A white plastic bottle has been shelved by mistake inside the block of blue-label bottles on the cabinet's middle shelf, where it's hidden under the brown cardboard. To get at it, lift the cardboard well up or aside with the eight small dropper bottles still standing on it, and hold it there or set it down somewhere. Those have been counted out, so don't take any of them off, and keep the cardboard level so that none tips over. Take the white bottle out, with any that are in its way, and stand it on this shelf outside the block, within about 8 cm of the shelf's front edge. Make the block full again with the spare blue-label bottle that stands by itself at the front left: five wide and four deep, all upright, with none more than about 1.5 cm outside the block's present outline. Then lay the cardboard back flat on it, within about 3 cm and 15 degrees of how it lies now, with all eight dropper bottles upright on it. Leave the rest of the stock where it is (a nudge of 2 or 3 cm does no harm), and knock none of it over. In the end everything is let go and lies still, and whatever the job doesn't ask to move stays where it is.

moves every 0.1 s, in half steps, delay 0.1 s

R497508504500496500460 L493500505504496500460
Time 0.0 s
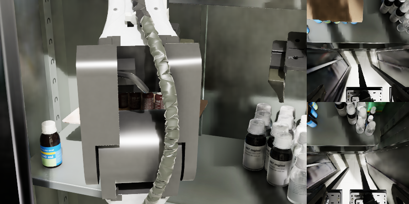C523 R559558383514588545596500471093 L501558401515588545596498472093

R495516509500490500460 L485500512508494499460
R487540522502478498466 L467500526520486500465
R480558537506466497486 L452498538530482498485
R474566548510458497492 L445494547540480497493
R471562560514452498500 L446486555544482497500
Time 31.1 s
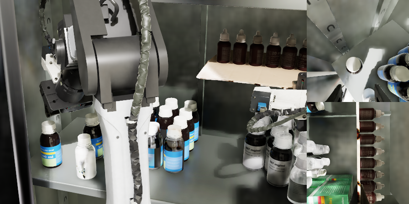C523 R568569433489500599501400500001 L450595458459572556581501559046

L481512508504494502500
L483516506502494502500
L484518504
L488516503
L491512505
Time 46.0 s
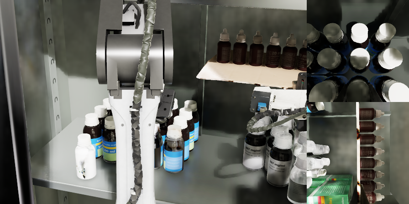C523 R568569433489500599501400500001 L506606476523569569595499469029

hold
hold
hold
L500500500500500498514
L500500500500500498513
L502500500500500498511
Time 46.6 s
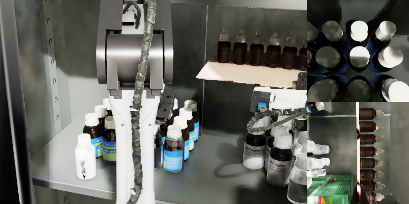C523 R568569433489500599501400500001 L506606476523570568595499469041

hold
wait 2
L500490502504500500500
L502478504508500497500
L503448508516500496500
L503422512523500493500
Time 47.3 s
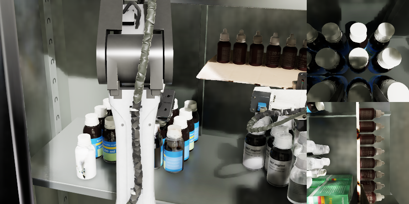C523 R568569433489500599501400500001 L507605477524568569595499468041

L502396498531500492500
L500378486539500489500
L498400482533498492500
R498500504500502500500 L481438458519494494500
R497500506500506500500 L466474440507490495500
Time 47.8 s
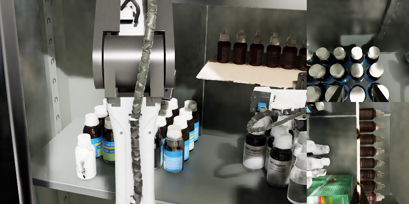C523 R568569433489500599501400500001 L507589476527554580595500468041

R497500506 L467494444500490498500
R491500509500506500500 L460492438500490498500
R487500512500508500500 L458494433498490498500
R480498515502508500500 L449506415494486499500
R486498514502508500500 L464508432494490501500
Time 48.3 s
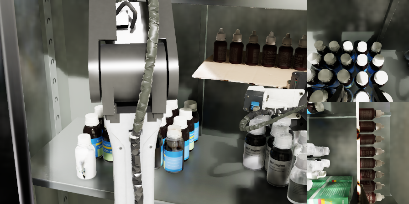C523 R565569434490500600501400500001 L500586466523551583597500474041

R480498517502508500500 L467510431492492501500
R472494521502510500500 L463516426490490499500
R459490527504510500500 L453520409488488499500
R473486523506508499500 L467516427490492501500
R473480525508510499500 L471514429490494499500
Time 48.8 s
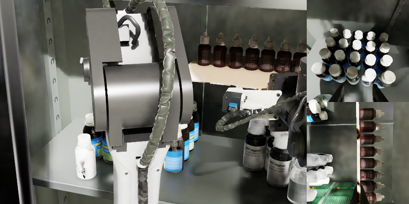C523 R556571436490502600501400502001 L491584454516552584598499482041

R465476526512510499500 L471520423488492499500
R450474532514510500500 L460524406486488498500
R459474525512506501500 L474522423488492499500
R461478525512506501500 L481508426488492497500
R461482527512508501500 L485502423484492498500
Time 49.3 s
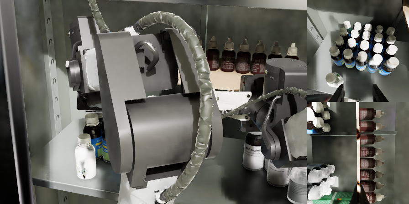C523 R545573440490502599501400502001 L484582442509553584600498490041

R452488532512508501500 L477494410481488496500
R461486525512504501500 L487496429486492498500
R460490523510504501500 L495476438490492497500
R461492525512506503500 L499462442492492499500
R449498530512508503500 L492442434494488499500
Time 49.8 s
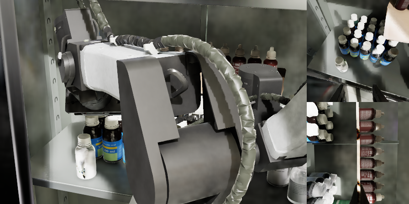C523 R536576444490502600501400502001 L480578431504557582600496498041

R458496523510506501500 L496456448494492501500
R455500524508504501500 L498460454494492501500
R453498526510506503500 L501466456494494501500
R447500531510506503500 L495460456496492500500
R435512530508504501500 L494456465500492504500
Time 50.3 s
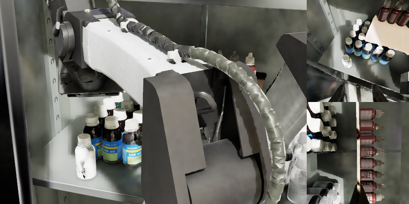C523 R523581448490501600500400501001 L477565423497556583600497505041

R433518528506504501500 L499464474502496504500
R441516529506506501500 L500478480500498504500
R439518530506506501500 L498490484
R437518530506506501500 L500496486
R441516527506506501500 L503500488
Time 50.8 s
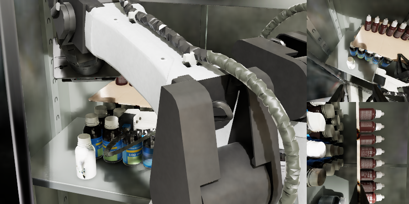C523 R509588453489502599500400502001 L476559421495554584600499507041

R437524526504504502500 L503502488
R443526525 L503502488
R454522522504504502500 L503500490
R468528516 L501500490
R479530513504502502500 L501500494
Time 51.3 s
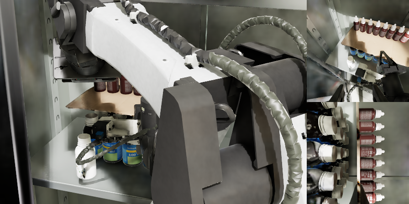C523 R498594457488501599499400501001 L477559420494554584600499507041

R485530512
R489528509
R493520505502502502500
R493514505
R493510505
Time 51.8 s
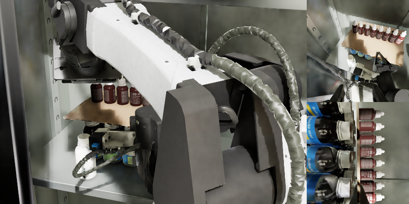C523 R496600458488502599499400502001 L477560419494555584600500507041

R495514505502500502500
R495520505
R494522503
R494518503
R494514503
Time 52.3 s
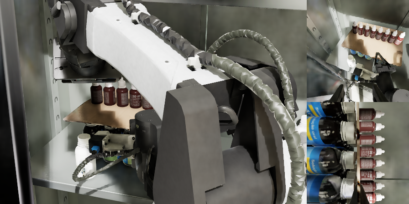C523 R496602458488501599499400501001 L477560419494555584600500507041

R496512502
R496512502
R496510502
R496508502
R498506500
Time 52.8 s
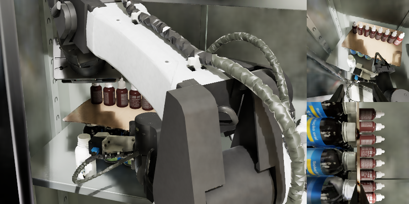C523 R496603458488500599500400500001 L477560419494555584600500507041

R498506500
R500506498
R498506498
R500506498
R500506500
R500506500
R500504500
R500504500
R500504500
R500504500
R500504500496500498540
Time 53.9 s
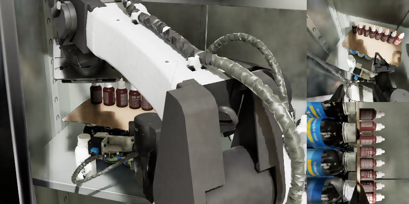C523 R496603458489500599500400500001 L477560419494555584600500507041

R500504500498500498540
R500506500496500498527
R502512498494500497500
R502516496493500495500
R502516496493500495500
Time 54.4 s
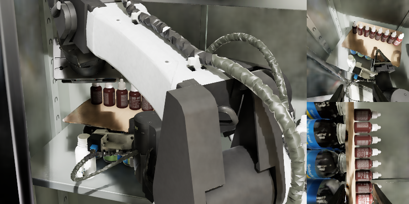C523 R495601459489498599501400499041 L477560419494555584600500507041

R502516498493500495500
R506506487496502497500
R509496477
R512488452500504500500
R515476440504506503500
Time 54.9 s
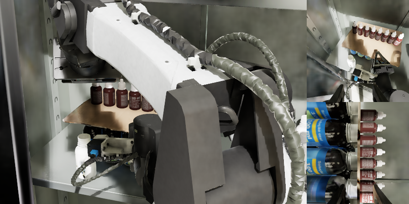C523 R496604457488502599499400502041 L477560419494554584600500507041

R514472450507506505500
R515472458507506505500
R516472466507506505500
R516476464507504505500
R512476468507504507500
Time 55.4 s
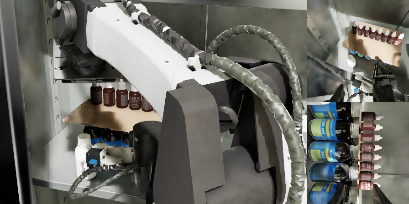C523 R496603446488504599498400504041 L477560419494554584600500507041

R513478474507504507500
R512478482507504505500
R510478485507504505500
R508480483507502505500
R506482481504502503500
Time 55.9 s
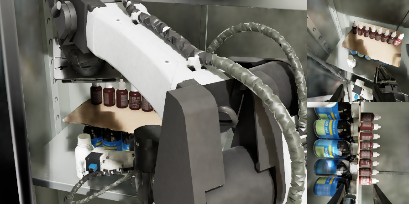C523 R497603442488504599498400503041 L477560419494554584600500507041

R508484479
R506482485504502503500
R509482491504502503500
R510482497507502505500
R510484497507504505500
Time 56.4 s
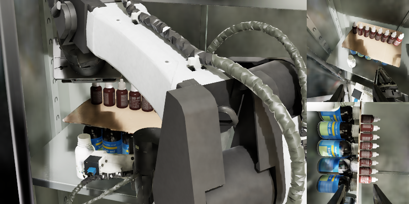C523 R496603440488504599497400504041 L477560419494554584600500507041

R510484499506504503500
R510486499504504503500
R508488499
R506490499
R504492500
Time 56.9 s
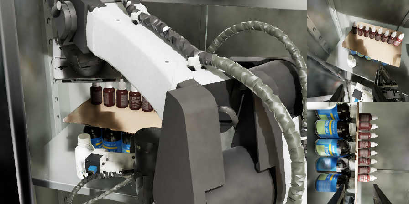C523 R497602440489502599499400502041 L477560419494554584600500507041

R502496500
hold
hold
hold
hold
